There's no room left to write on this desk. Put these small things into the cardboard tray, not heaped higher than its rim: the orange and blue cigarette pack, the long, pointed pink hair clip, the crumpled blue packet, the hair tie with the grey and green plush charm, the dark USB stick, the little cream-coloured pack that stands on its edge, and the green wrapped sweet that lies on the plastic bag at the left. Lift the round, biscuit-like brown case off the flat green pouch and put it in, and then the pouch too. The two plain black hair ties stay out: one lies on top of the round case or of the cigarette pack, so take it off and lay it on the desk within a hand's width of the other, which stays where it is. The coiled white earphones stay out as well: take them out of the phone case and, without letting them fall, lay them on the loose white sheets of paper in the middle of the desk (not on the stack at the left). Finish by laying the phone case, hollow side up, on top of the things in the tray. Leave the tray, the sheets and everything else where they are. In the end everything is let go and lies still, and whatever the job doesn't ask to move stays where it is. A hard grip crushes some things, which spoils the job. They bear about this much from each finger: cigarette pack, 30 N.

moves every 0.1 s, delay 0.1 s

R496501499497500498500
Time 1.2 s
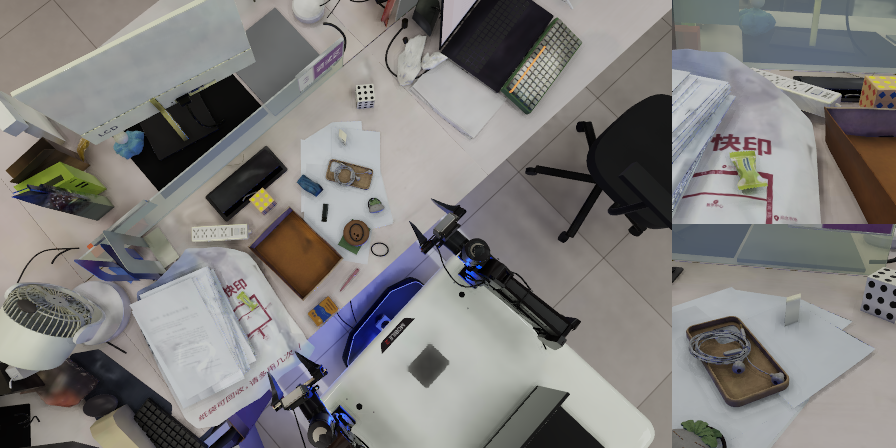C583 R558781297430516570570493571088 L461773194441505580580494559088

R492502498495500496500
R489499498491501493460
R488497499487503492460
R485499498485503490460
R483504496484503488469
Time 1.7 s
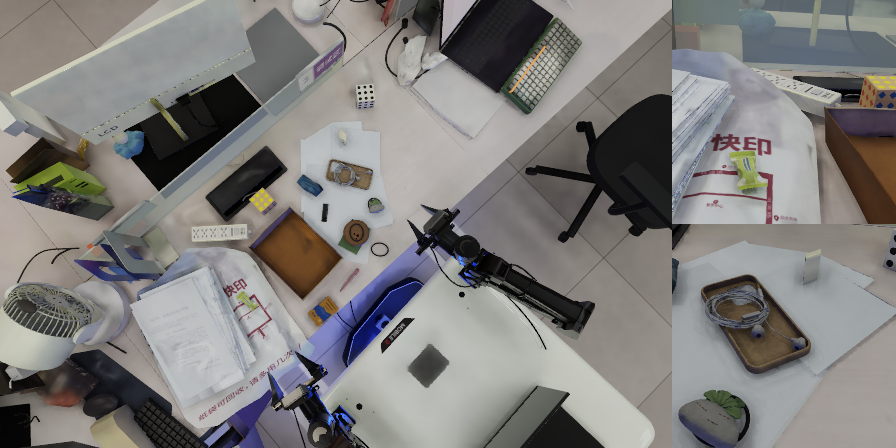C583 R553782295433535565568495573050 L461773194441505580580494559088

R480505495484504488481
R478505495483504488492
R478506495483504488500
R478506494484504487500
R478506492484504487500
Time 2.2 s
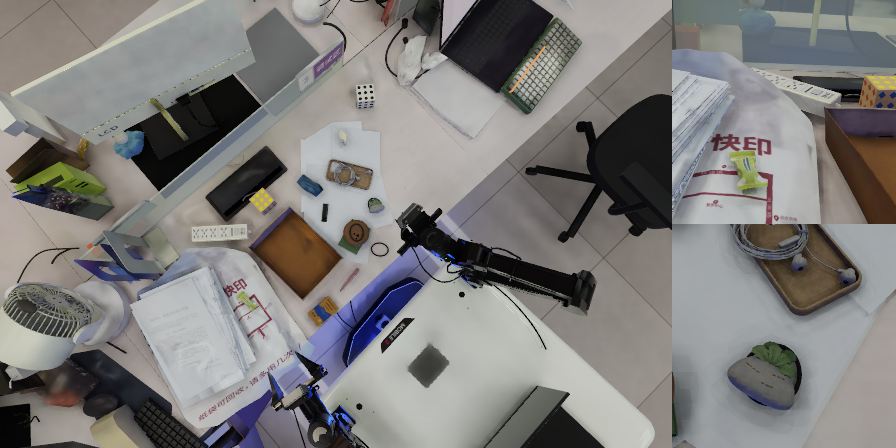C583 R541785292447567552570500571025 L461773194441505580580494559088

R479506493484504487500
R479507492483504486500
R479507491483503486500
R481507490484503486500
R484506491486503487500
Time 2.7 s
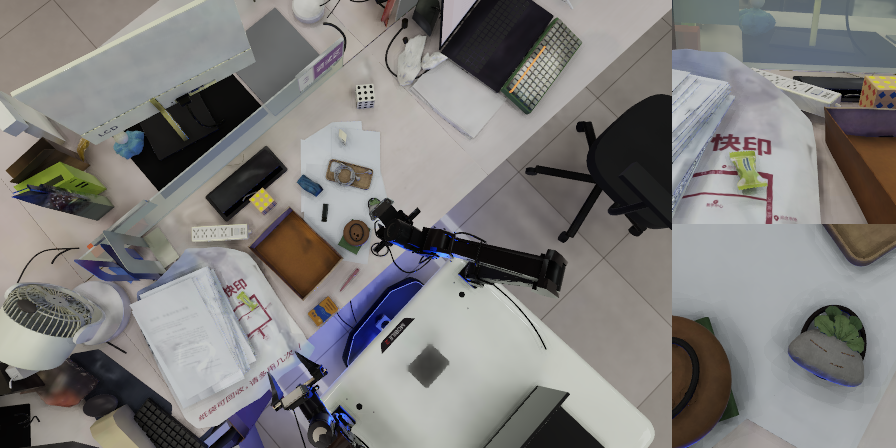C583 R530787289464586536573502568025 L461773194441505580580494559088

R489505492489502490500
R493503494490502491500
R494502495491502491500
R495502495492502491500
R497502495493502492500
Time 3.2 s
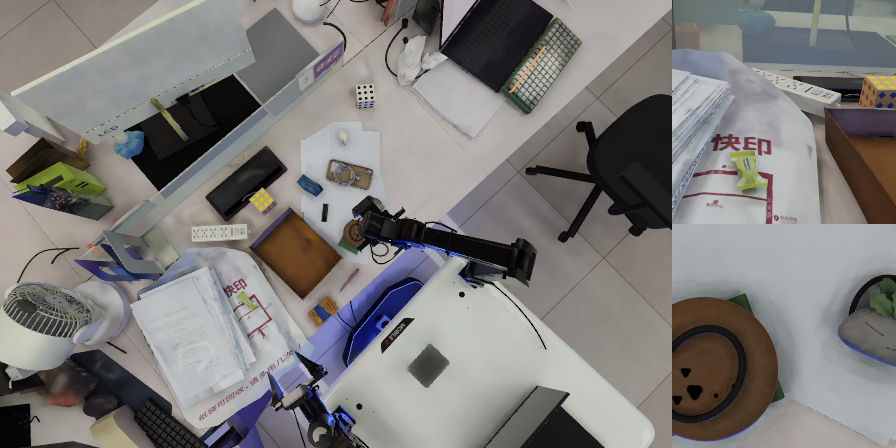C583 R523789287479595522576502566025 L461773194441505580580494559088

R497502496493502493500
R497501497494502494500
R497501496495501495500
R499500497496501496500
R501500498498501497500
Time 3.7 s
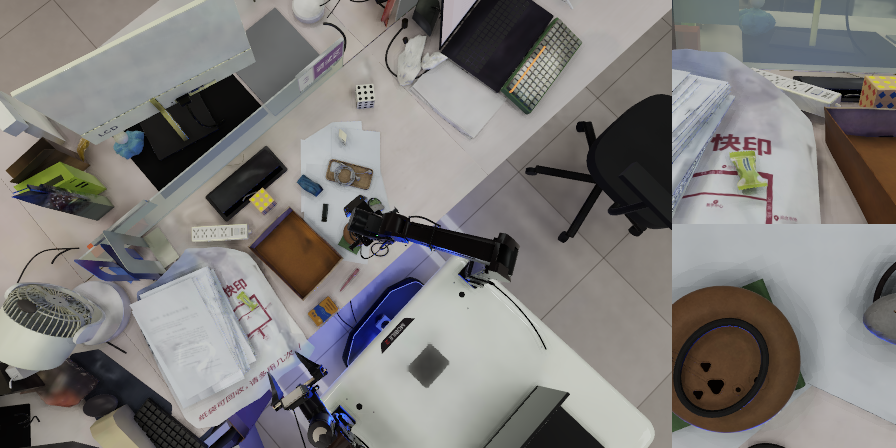C583 R520790285487598514577501564025 L461773194441505580580494559088

R503500499
R503499500
R503499500
R503499500
R502500500
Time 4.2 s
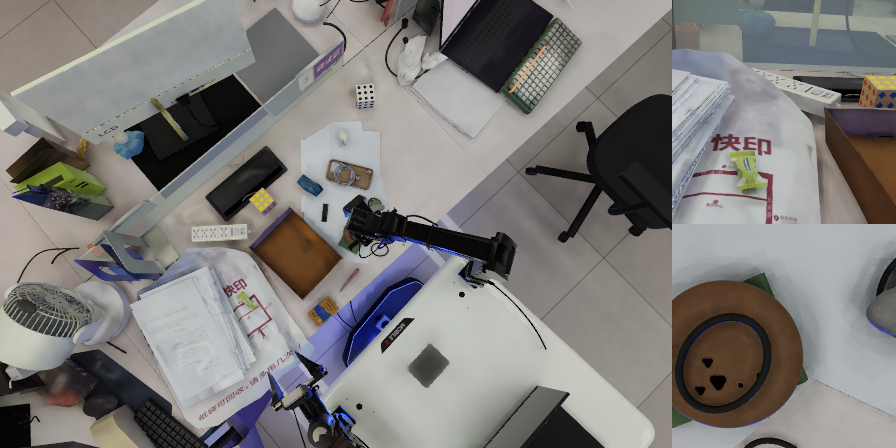C583 R520790285489599512577501564025 L461773194441505580580494559088

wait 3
R499502502
R498505502
R498507503
R497508503
R497509503
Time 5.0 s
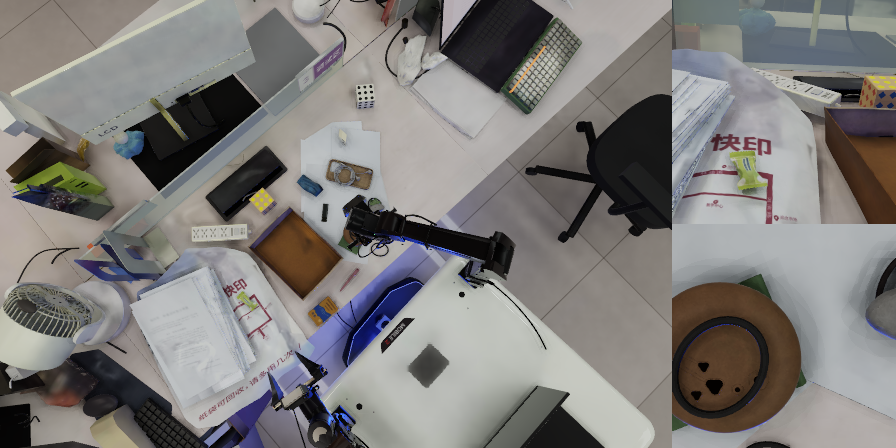C583 R520791285490599512578500563025 L461773194441505580580494559088

R497509503
R497509503499499500500
R498507502
R498507501
R498508500
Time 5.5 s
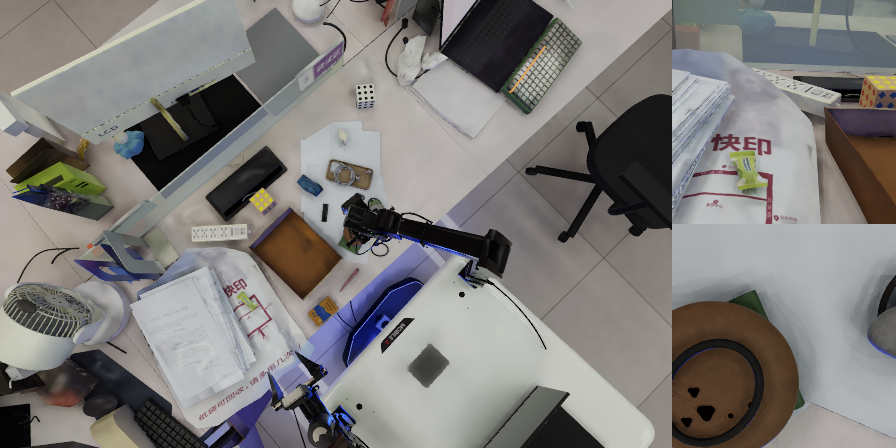C583 R519795287490599512578500563025 L461773194441505580580494559088

R497509500
R497509500
R497509501
R497509501
R497509501
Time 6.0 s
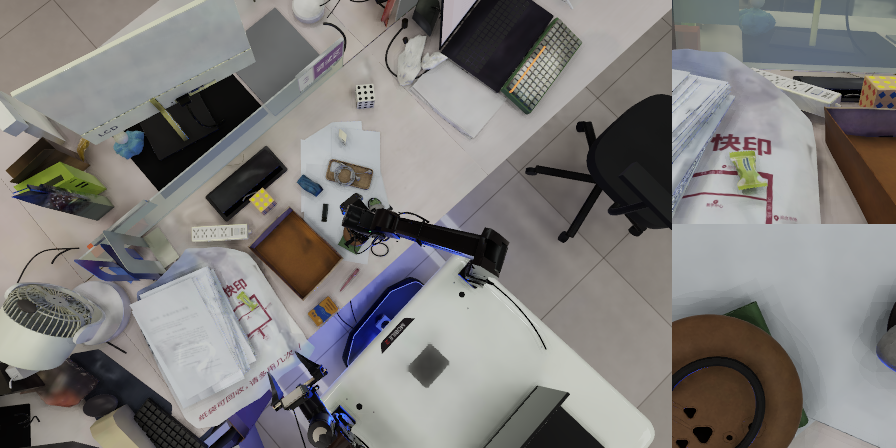C583 R518798288490599512578500563025 L461773194441505580580494559088

R497510500
R498510500
R498509501499500500500
R498507500
R498507500
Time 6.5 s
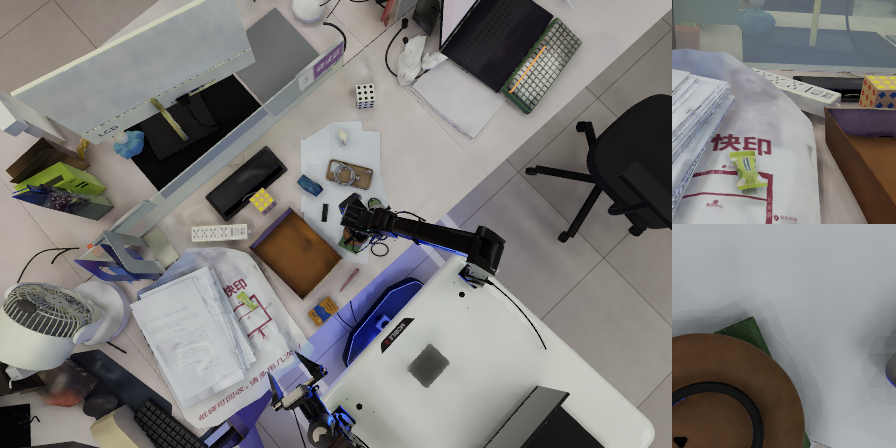C583 R518802289491599512578500563025 L461773194441505580580494559088

R498507500
R498509500
R498510499
R498510499
R499509499
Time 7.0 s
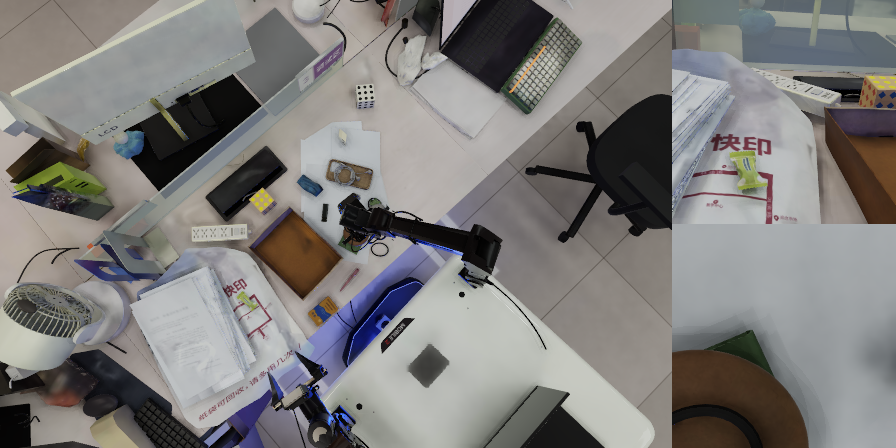C583 R517805289491599512578500562025 L461773194441505580580494559088

R499508499
R499508499
R499509499
R500509499
R500508499
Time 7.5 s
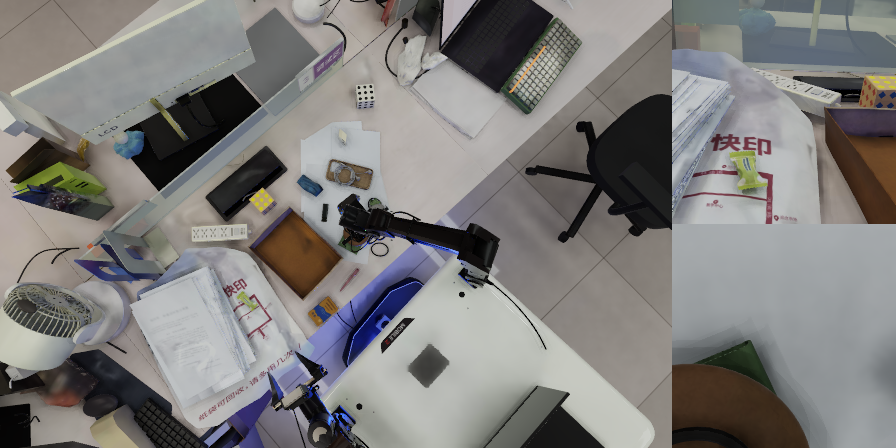C583 R517808289490599512578500562025 L461773194441505580580494559088

R500509499
R500500500500500500500
hold
hold
hold
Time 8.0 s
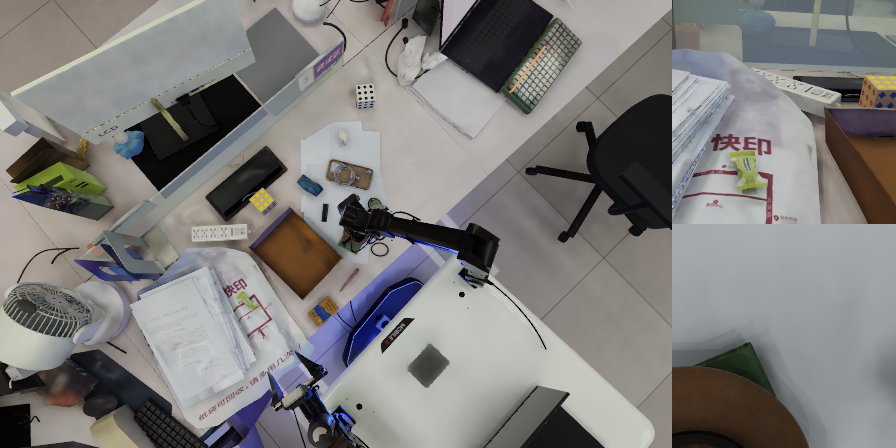C583 R517808289490599512578500562025 L461773194441505580580494559088

R501500500500500500494
R500499500500500500494
R501499500500500500488
R501499500500500500489
R501499500500500500491
R501500499500500500494
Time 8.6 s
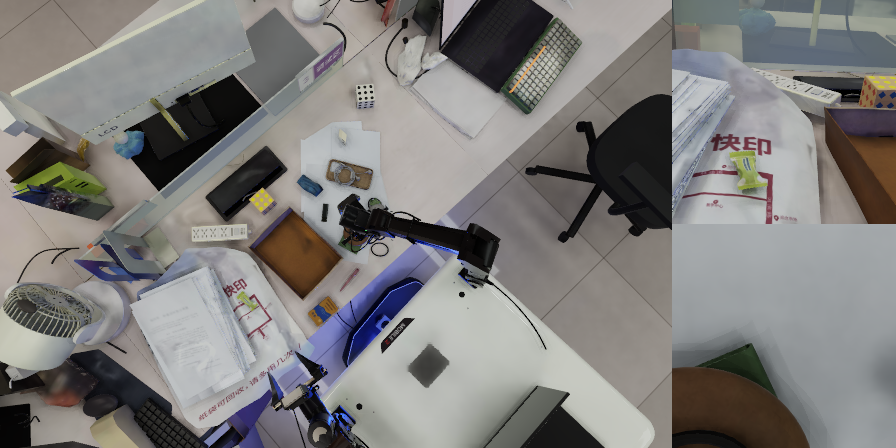C583 R517808289490599513578500562010 L461773194441505580580494559088

R501500499500500499495
hold
hold
hold
R500500500500500500504
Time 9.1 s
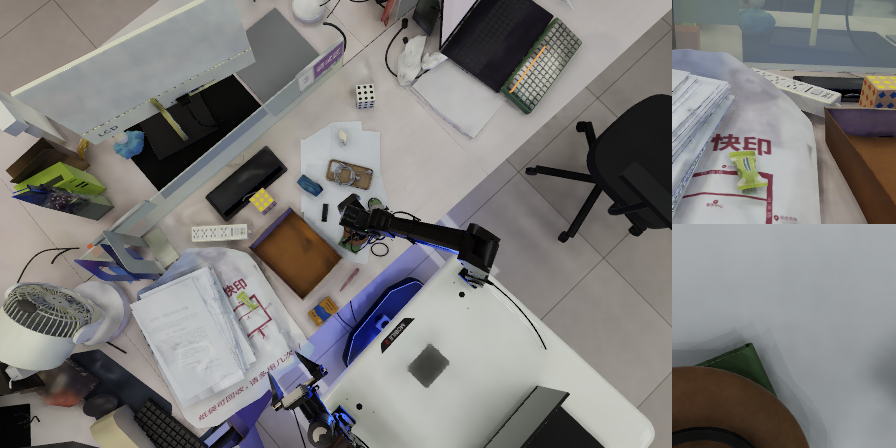C583 R517808289490599512578500562005 L461773194441505580580494559088

R505491498
R510481497
R523482496
R533489497
R538494497
R522495498
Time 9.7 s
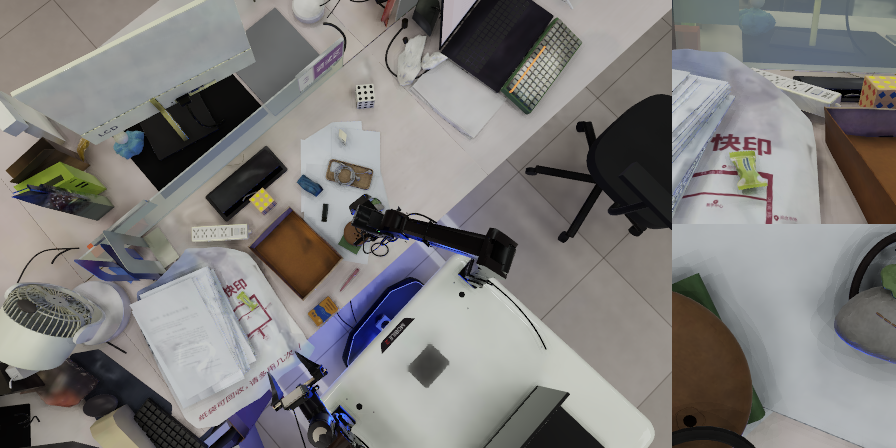C583 R529802288491599513579499561005 L461773194441505580580494559088

R521500498
R528505497
R534506497501499502500
R520503498501498503500
R512509499501498503500
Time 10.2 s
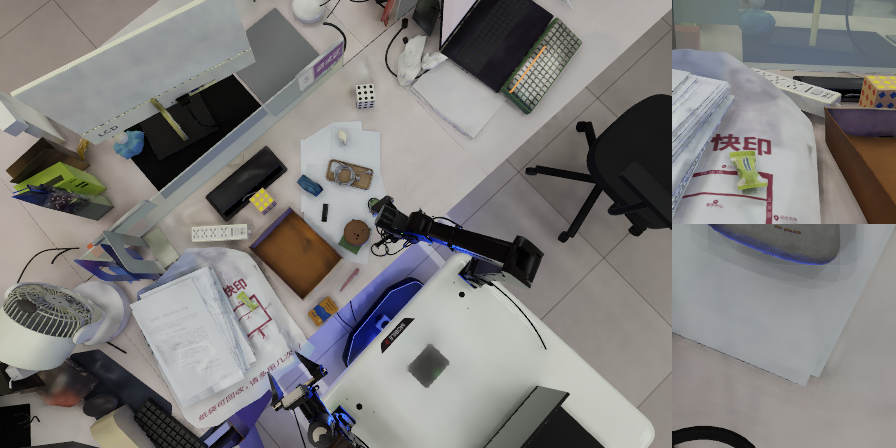C583 R542803287492599513579498561005 L461773194441505580580494559088

R509515500500498503500
R509517499
R505513500
R503510500501499503500
R501506500
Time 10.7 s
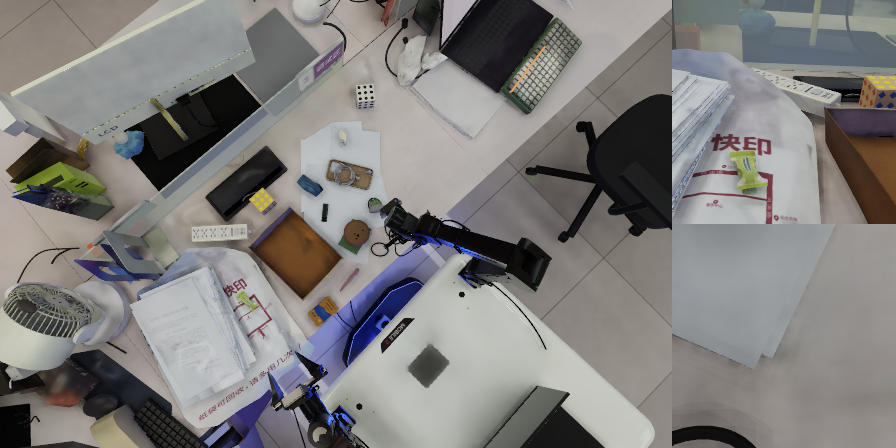C583 R548810286491599513579499562005 L461773194441505580580494559088

R498505500
R497506501
R497507500
R497508500
R497508500
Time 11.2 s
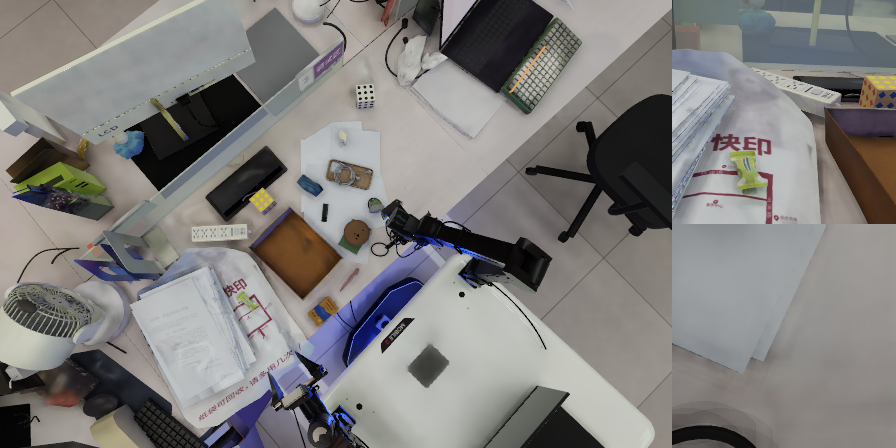C583 R549813286490599514579499562005 L461773194441505580580494559088

R497507501
R497504501
R497501500
R498500500
hold
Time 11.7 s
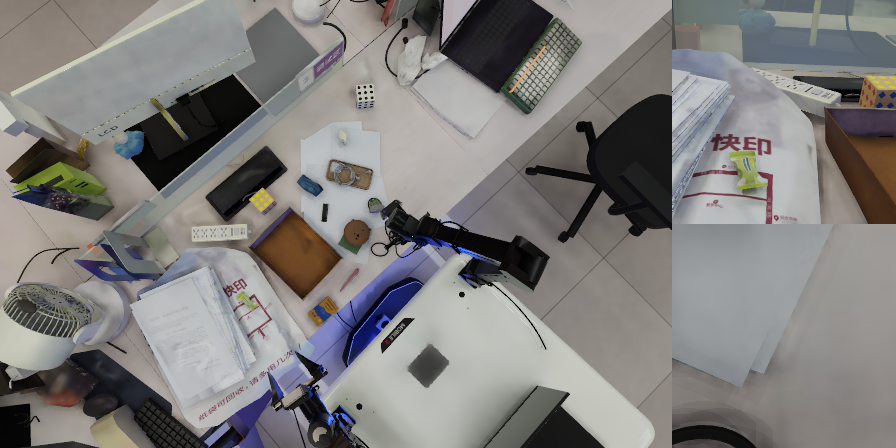C583 R548815286490598514579499562005 L461773194441505580580494559088

R498500500
hold
hold
hold
R500500500500500500514
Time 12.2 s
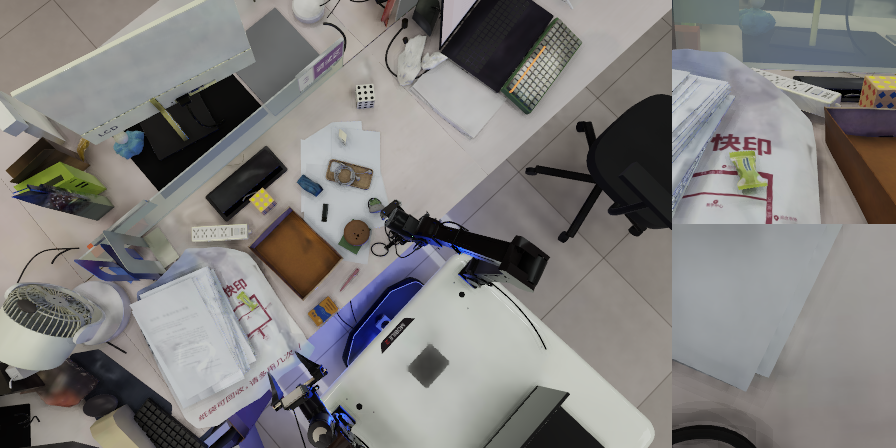C583 R548815287489598514578500562005 L461773194441505580580494559088

R500500500500500500510
R500500500500500500506
hold
hold
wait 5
R498481500500501500527
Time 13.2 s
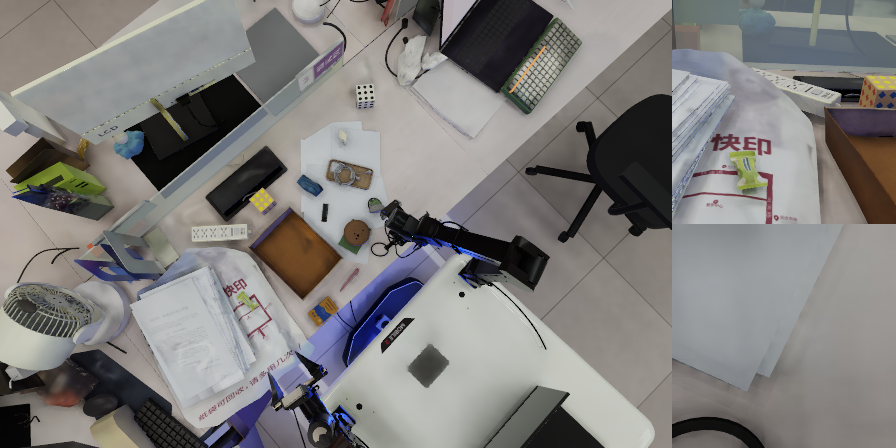C583 R548815286489598514578500562015 L461773194441505580580494559088

R496461500500502500527
R481453503501509500517
R470458503501516498500
R466474504501518498500
R468485505502518498500
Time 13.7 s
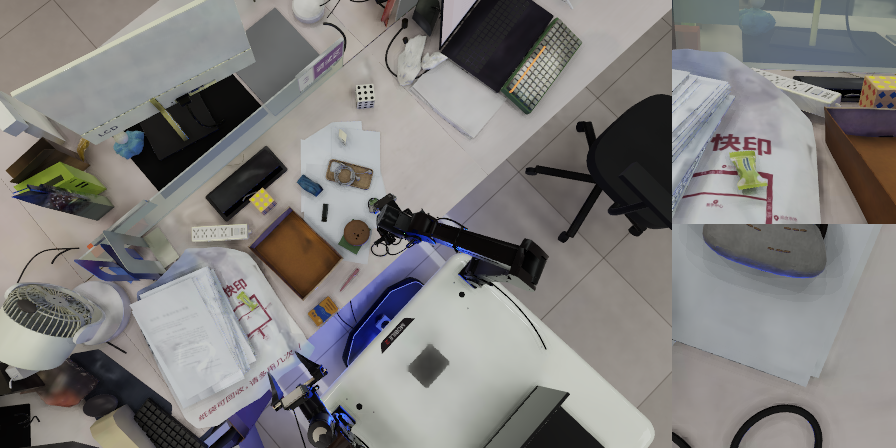C583 R538798288489598516584501554042 L461773194441505580580494559088

R469492505502517498500
R480494504502512499500
R480497505502511500500
R473498506503513499500
R464498507503515500500
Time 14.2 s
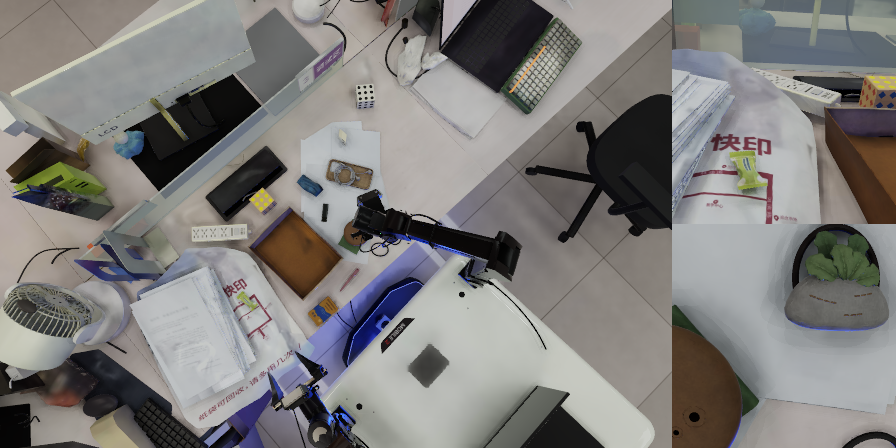C583 R524795290493598520593500536042 L461773194441505580580494559088

R479499505503511500500
R480500506503511499500
R472501507503513499500
R464503506504514500500
R480502504503510500500
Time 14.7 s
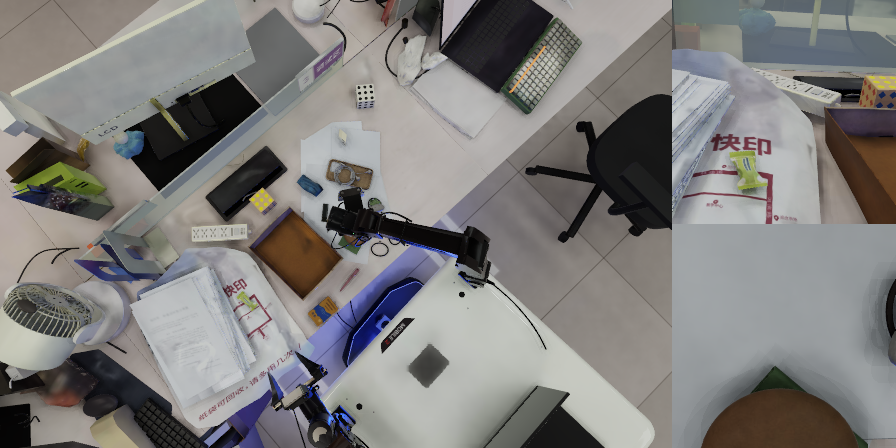C583 R508796292496597524598500518042 L461773194441505580580494559088

R481503505503511500500
R476503507504512500500
R474505506504512500500
R481504504503510499500
R490501504503507499500
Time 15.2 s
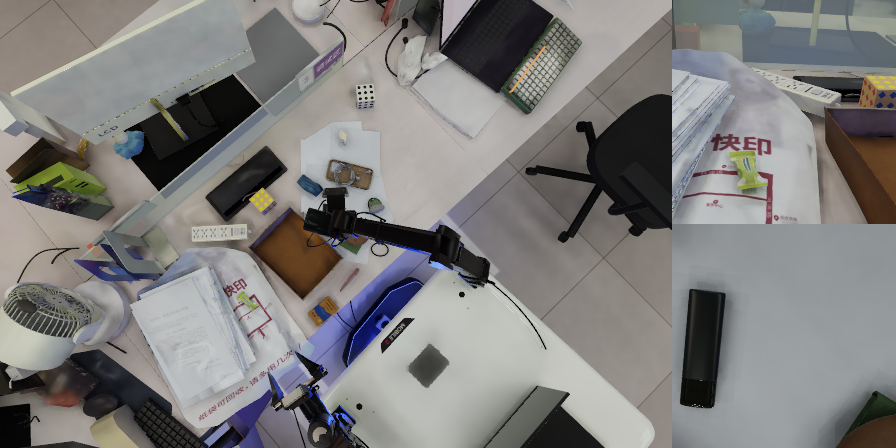C583 R494799294498596527600502501042 L461773194441505580580494559088

R493502504503505499500
R492502504503505500500
R492503503502504500500
R494502503502504499500
R495501503502503499500
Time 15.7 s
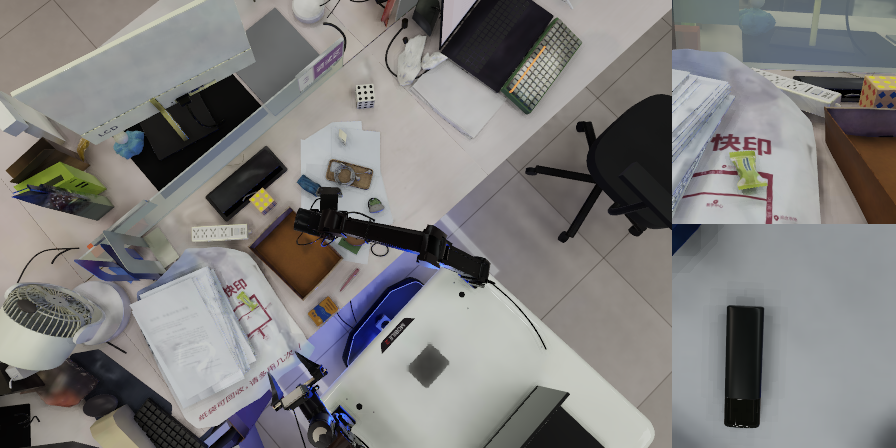C583 R490800295499596528600503495042 L461773194441505580580494559088

R495501503502503499500
R495501503503503499500
R496501502503503499500
R499500502502502499500
R501499502
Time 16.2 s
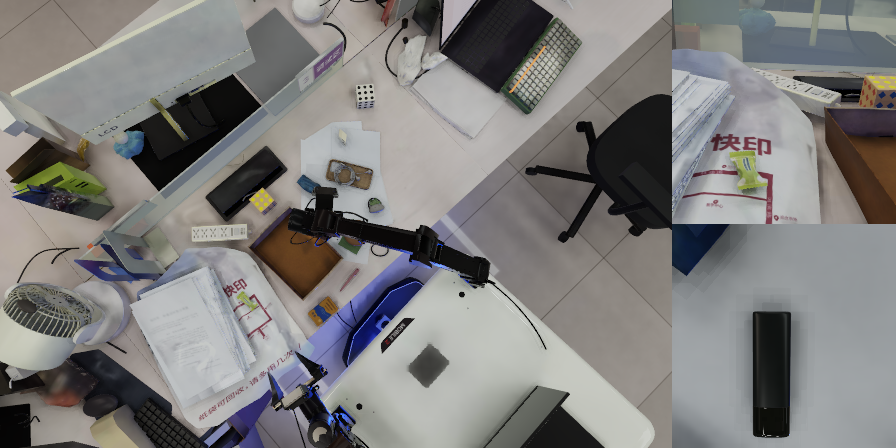C583 R487802295500596529600503492042 L461773194441505580580494559088

R502498502
R502498502
R502498502
R502498502
R502499502
hold
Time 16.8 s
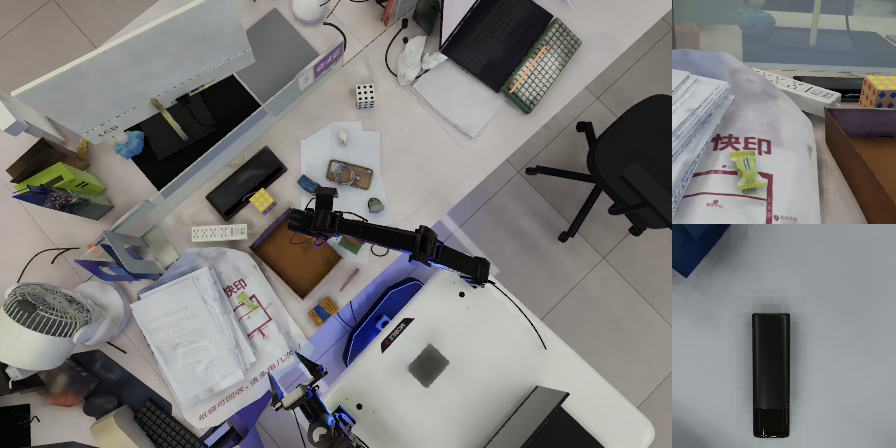C583 R487801296500595530600502491042 L461773194441505580580494559088

hold
hold
hold
R500510504
R500519507
R499516506
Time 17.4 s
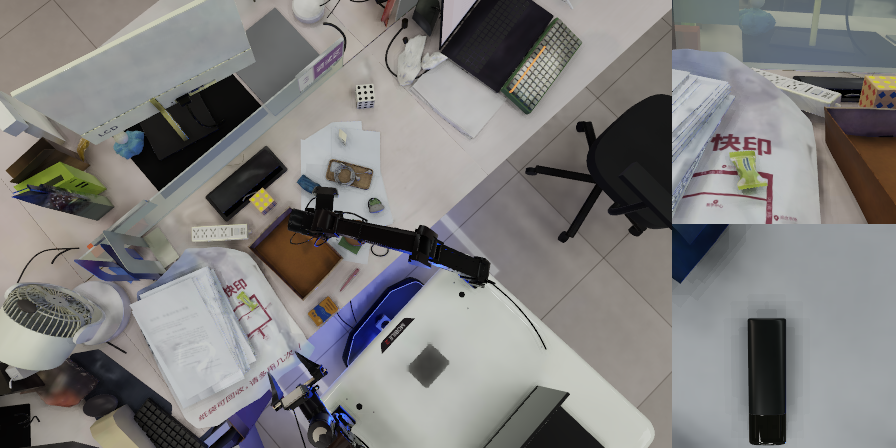C583 R488803296501595531600502491042 L461773194441505580580494559088

R498515506
R498514506499499501500
R498515505
R498513503
R498511502
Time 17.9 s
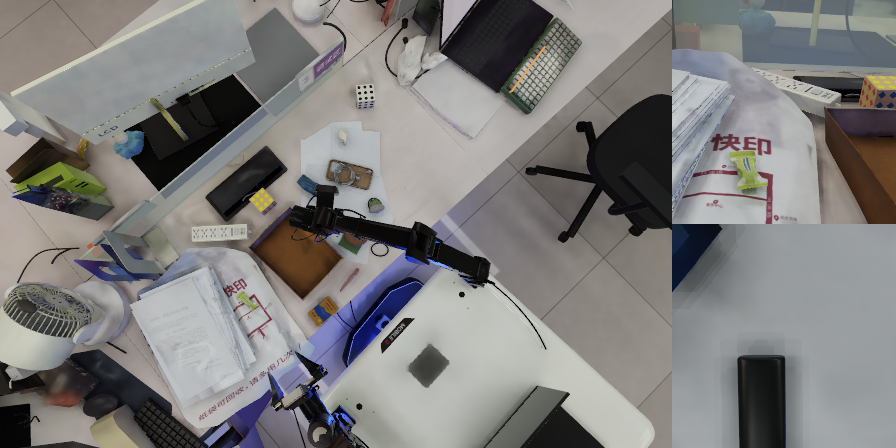C583 R488810300501595531600502490042 L461773194441505580580494559088

R498507500
R498507500
R499507500
R499509501
R499509501
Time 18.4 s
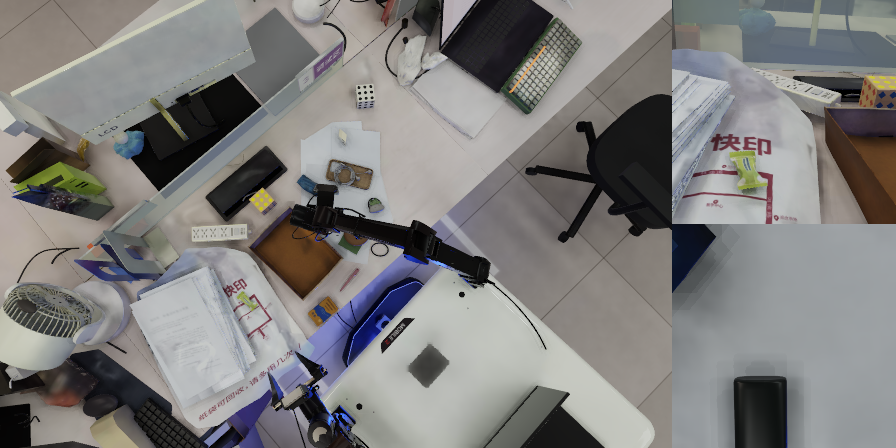C583 R488813301501595531600502490042 L461773194441505580580494559088

R498507500499499501494
R498504499499499501494
R498502498499499501488
R499502498498499500488
R499501498498499500488
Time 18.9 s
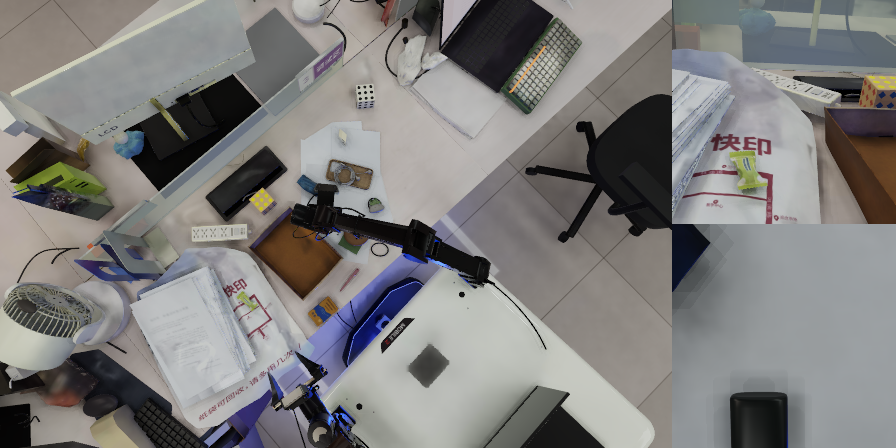C583 R488815301501595531600502490030 L461773194441505580580494559088

R499501499499499500488
R500500499500499500488
R500500500500500501490
R500500500500500501493
R500500500500500500494
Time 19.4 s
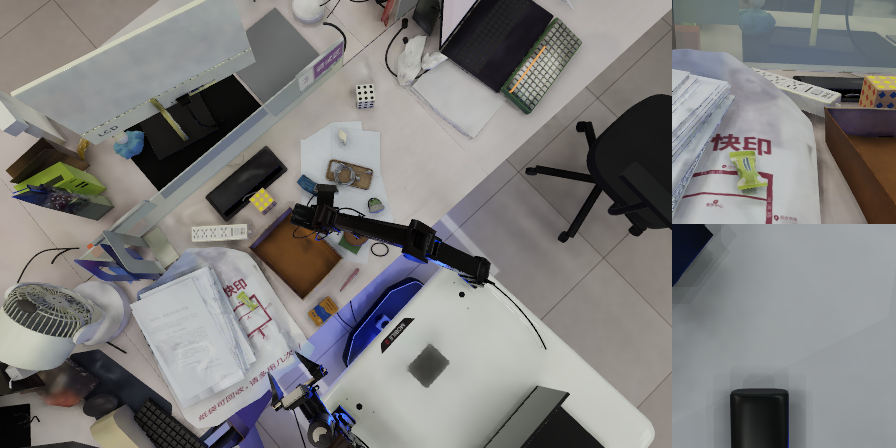C583 R488815301500595530600502491017 L461773194441505580580494559088

R500500500500500500494
R500500500500500500504
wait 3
R500490498
R500480497
R499471494500495501500
R499467492499490501500
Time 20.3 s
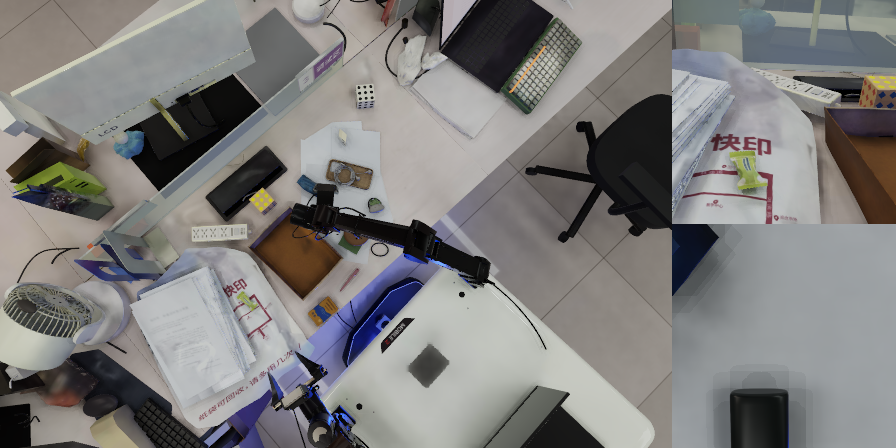C583 R488812300501596530600502492017 L461773194441505580580494559088

R495466490500484502500
R492467489500480502500
R485471485501478502500
R481475483501478502500
R477483480502478502500
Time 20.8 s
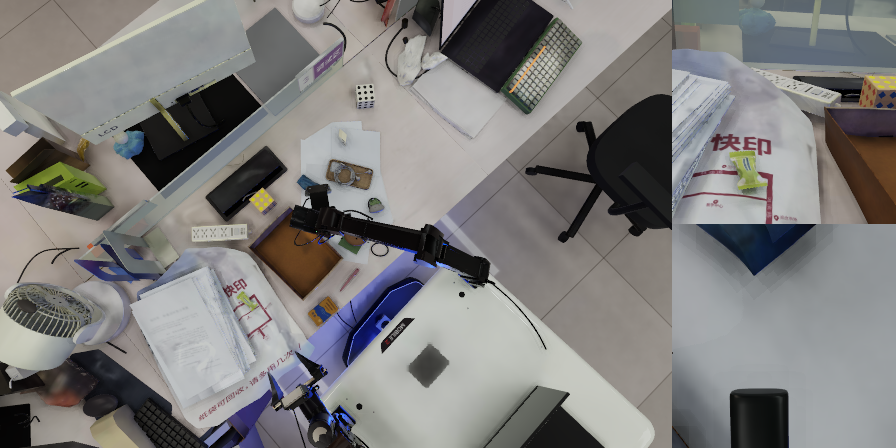C583 R484798295490595528598505518017 L461773194441505580580494559088

R475490480502479502500
R473500481502479501500
R472505482503479501500
R471510484504479502500
R471512485504479503500
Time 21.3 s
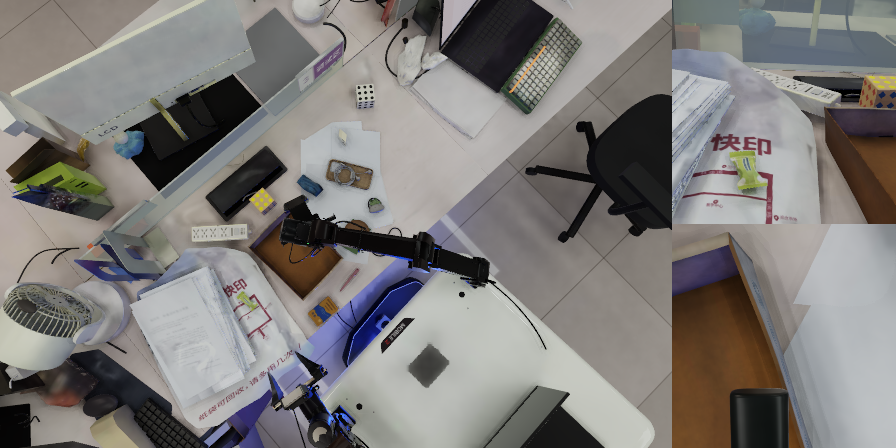C583 R472797287479594526587506549017 L461773194441505580580494559088

R471515487505479504500
R474515490505481504500
R480511493504487503500
R485510496502491502500
R487510498502494502500
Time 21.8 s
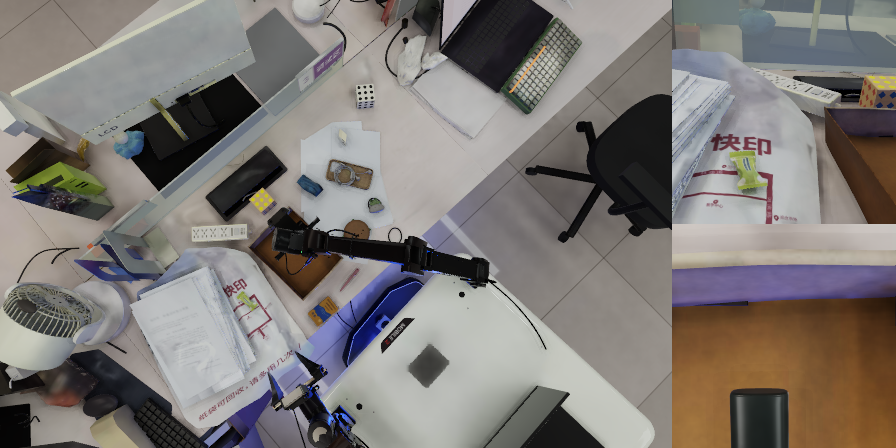C583 R463804282470592524571505571017 L461773194441505580580494559088

R487509498502495503500
R490506498501496503500
R492504498501498502500
R493505499
R494506499
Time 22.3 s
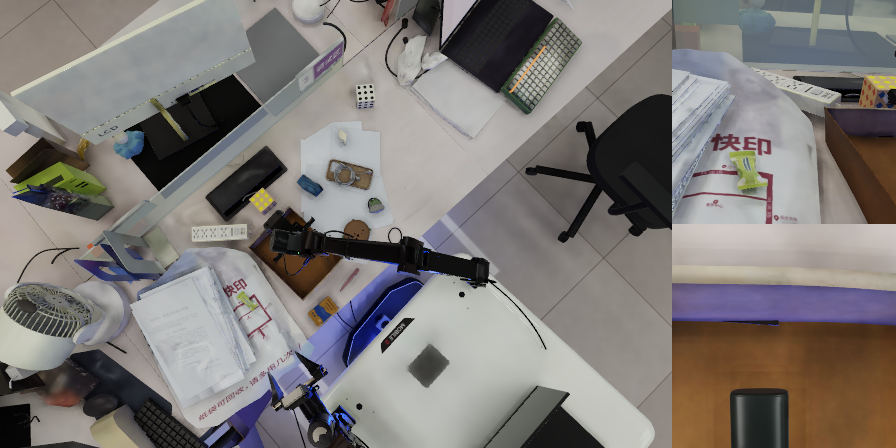C583 R459808281467591524566504575017 L461773194441505580580494559088

R494505499
R493504500
R493503500
R495500500
R496498500
